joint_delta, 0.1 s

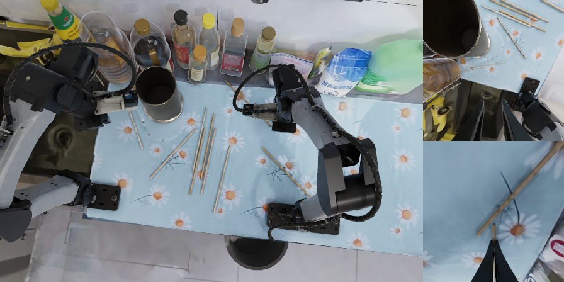R joints 18 97 53 -42 2 -71, 278 -226 13, 9 -1 -100, 100 -2 9, 3. L joints -17 72 76 -87 9 58, 190 221 204, 6 -19 -98, -97 -25 -1, 29. Camera -8 -53 1021, 19 2 -98, 11 -99 0

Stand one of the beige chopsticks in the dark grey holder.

R498468547429500505497 L385501459519468560499
